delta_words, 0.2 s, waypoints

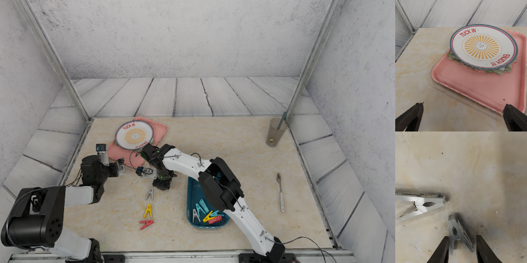R -153 853 456, -13 99 6, 20 -3 98, 34. L -387 786 540, -6 45 89, 100 2 5, 93. Camera 875, 0 74 67, 100 0 0

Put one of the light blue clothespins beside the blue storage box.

R right 23 up 50 near 12 cw 6 tipleft 1 open 1 L right 0 tipaway 0 open 1
